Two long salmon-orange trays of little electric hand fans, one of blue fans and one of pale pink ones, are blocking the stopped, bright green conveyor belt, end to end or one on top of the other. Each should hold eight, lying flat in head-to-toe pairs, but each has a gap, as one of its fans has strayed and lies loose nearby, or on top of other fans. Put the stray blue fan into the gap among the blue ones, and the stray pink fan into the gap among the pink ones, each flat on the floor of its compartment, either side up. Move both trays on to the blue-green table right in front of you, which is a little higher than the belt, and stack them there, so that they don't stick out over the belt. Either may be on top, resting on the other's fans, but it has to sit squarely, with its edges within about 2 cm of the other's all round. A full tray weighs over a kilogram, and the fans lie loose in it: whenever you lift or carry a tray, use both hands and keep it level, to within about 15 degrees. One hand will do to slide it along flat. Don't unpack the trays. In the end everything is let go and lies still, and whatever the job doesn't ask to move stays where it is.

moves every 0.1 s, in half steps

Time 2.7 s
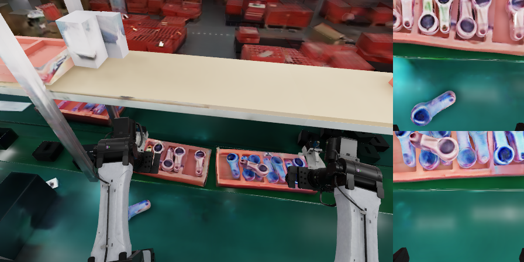C546 R596642335505588546599500489095 L459643348504588546600499492095

R496528532502476502493 L483532489500518500494
R494554565506452502493 L467564478500538500494
R490578593508432503489 L456588471500554498490
R487582611512422505493 L460582475506570498493
R484574617518416507489 L469578482512580497489
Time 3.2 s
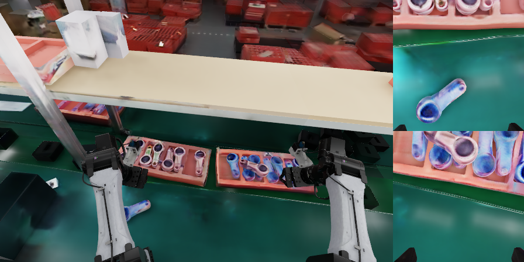C546 R596656346489589543598503517080 L449659341513591539597496476081

R482568617520414507493 L471578482514584497493
R479566614521412509489 L471584482514584497490
R479564610521412511493 L471588482512584495493
R479556610523412513489 L469588480512584495489
R479554606523412513493 L468586476512582495493
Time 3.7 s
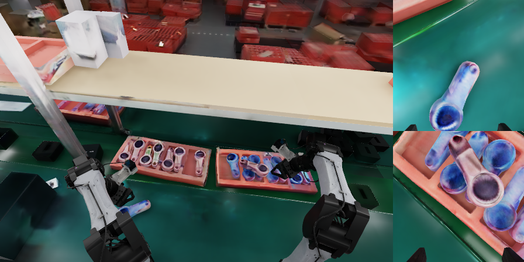C546 R595674369463586535577507563064 L439678336531591529578494438064

R476556596519414515490 L468586474512580495491
R471560582511418515494 L472582470512576495494
R469544550505436516500 L480562477510560495500
R465528522501452514500 L489544481508544495500
R461506491497470514500 L501522486506528496500
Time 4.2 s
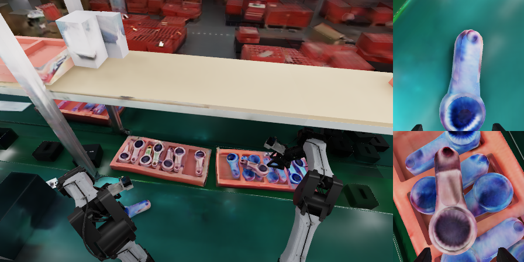C546 R596687386450583525547503588057 L431692332540589521551497414057

R467490484497482512500 L507510488502516496500
R473490482495490512500 L513504487500510494500
R477492485495494512500 L513502487497504492500
R477492489495494512500 L515502487495502490500
R477494489495496512500 L515500489495502490500
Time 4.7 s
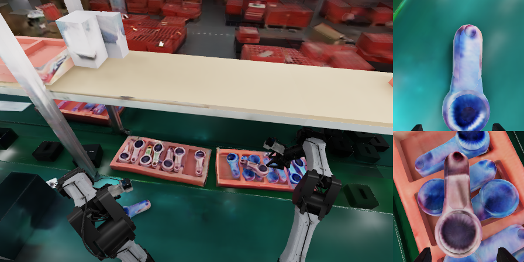C546 R594686385447582522543503590057 L431693332539590521547500412057

R481498491495496510500 L515500489495502490500
R486502493494498506500 L515500489495500490500
R492504497 L511498491495500492500
L508498495
L506498500
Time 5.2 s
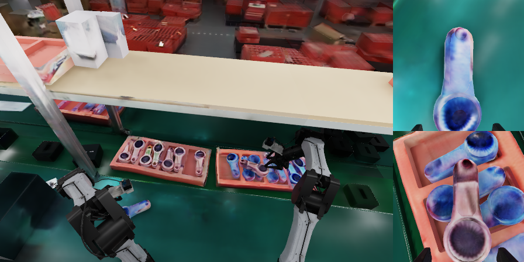C546 R592686384443580519541507591057 L433693330543589518546495411057

L502498504
L500498504
L500498504
L500498504
L498498504
L498498504
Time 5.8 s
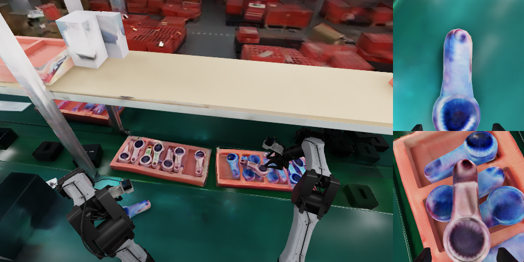C546 R592685384444580519541507591057 L433693330543588518546495411057

hold
hold
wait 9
R487524509
R471550518
R471548514
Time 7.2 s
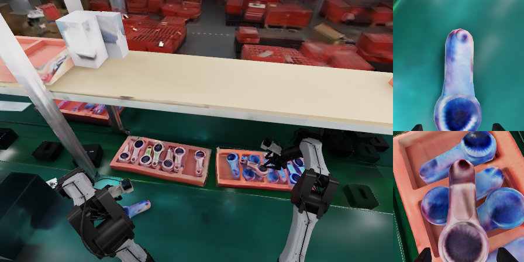C546 R590689385444580519541507591057 L433693331543588518546496411057

R465548514
R471542518
R479538511
R479534509
R481530509
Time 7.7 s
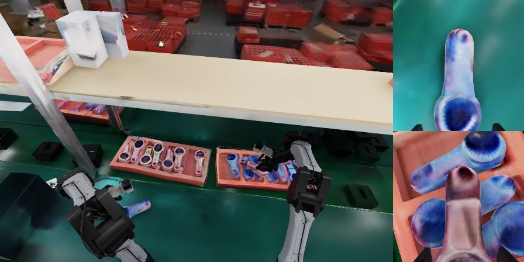C546 R585697388444580519541507591057 L433693331543588518546496411057

R478532507
R484520505
R486518505500500500495
R488518503500500500495
R488522499
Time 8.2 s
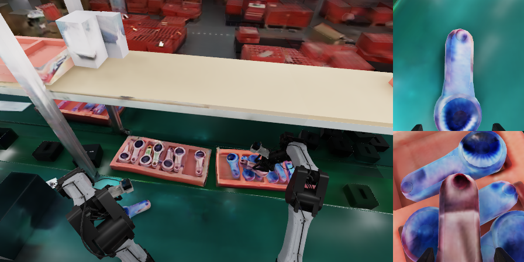C546 R582700390444580521541505591052 L433693331543588518546496411057

R486526497
R484526497
R486526497
R488524495
R489522493
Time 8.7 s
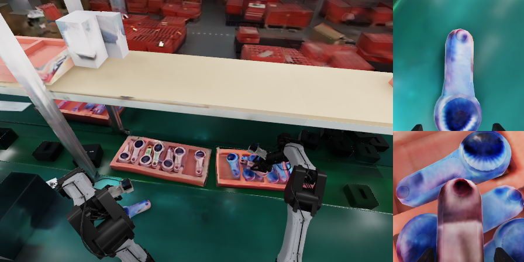C546 R580702390444580521540505591052 L433693331543588518546496411057

R494516494
R495516492
R495514492
R495514490
R495514492
